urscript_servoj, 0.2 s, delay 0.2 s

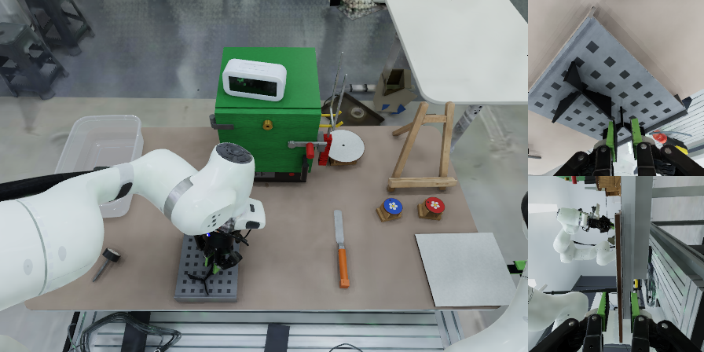R joints -24 61 -44 -94 48 41 -93, 296 -645 2, -2 100 1, -1 1 -100, 28. L joints -29 -7 -13 -134 -3 108 -4, 275 133 71, -26 21 -94, -62 -78 0, 20. Camera 1 -1 867, 56 1 -83, 1 -100 -1
servoj([-0.4178, 1.0572, -0.7698, -1.6357, 0.8427, 0.7162, -1.6170]) # right
rq_move(173) # right
servoj([-0.5139, -0.1254, -0.2303, -2.3428, -0.0464, 1.8858, -0.0785]) # left
rq_move(195) # left

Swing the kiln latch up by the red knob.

servoj([-0.5101, -0.1319, -0.2296, -2.2795, -0.0466, 1.8121, -0.0778]) # left
